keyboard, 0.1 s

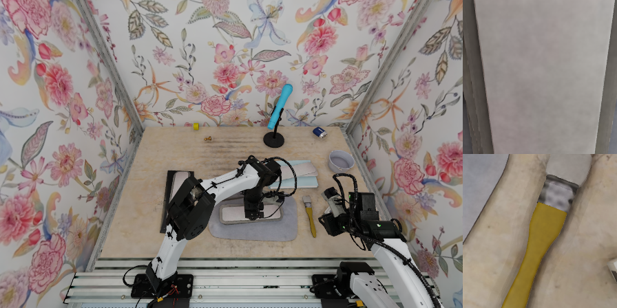R 342 764 326, -18 84 51, 94 -1 34, 46. L 73 795 383, -2 100 -1, 5 -1 -100, 90. Camera 863, 0 77 64, 100 1 0

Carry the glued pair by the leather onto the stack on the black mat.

R> a3 f3 s4 e5 x8
